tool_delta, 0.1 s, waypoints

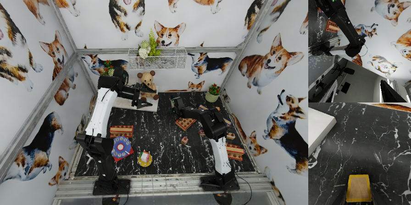R 142 859 674, -23 70 68, 95 0 32, 30. L -13 465 430, 96 26 -7, 26 -90 33, 67. Camera 884, 0 76 65, 100 0 0

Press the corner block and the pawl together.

R515498483500501501470 L500500499500500500501
